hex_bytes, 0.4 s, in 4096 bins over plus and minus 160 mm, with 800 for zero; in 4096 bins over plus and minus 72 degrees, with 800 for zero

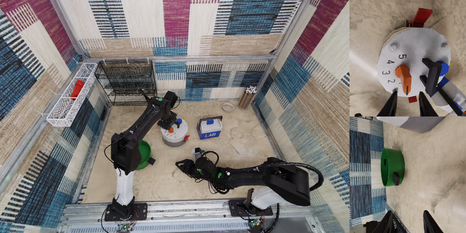R 17 795 308, -76 47 44, 50 86 -5, 42. L -37 710 510, 13 96 24, 55 -27 79, 31. Camera 882, -1 78 63, 100 1 0

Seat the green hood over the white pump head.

648935BED8C77CC8B989D9B043B59D7AC873A2D895
